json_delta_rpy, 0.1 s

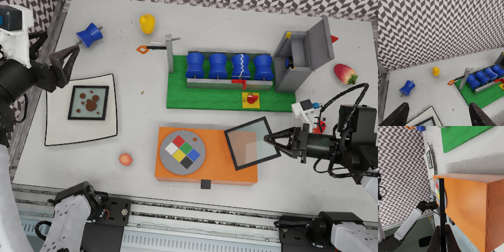R 204 -136 155, 17 90 -40, -8 -39 -92, 5. L 291 331 348, 90 -33 -29, -34 -94 2, 70. Camera -11 50 799, 33 2 -94, 10 -99 1

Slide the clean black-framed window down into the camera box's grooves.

{"right": {"position": {"x": 13.5, "y": -5.3, "z": 13.3}, "rotation": {"roll": -4.8, "pitch": -2.4, "yaw": -0.7}, "grip": 0.00}, "left": {"position": {"x": 4.7, "y": -12.5, "z": -4.2}, "rotation": {"roll": -0.3, "pitch": -0.5, "yaw": -2.5}}}
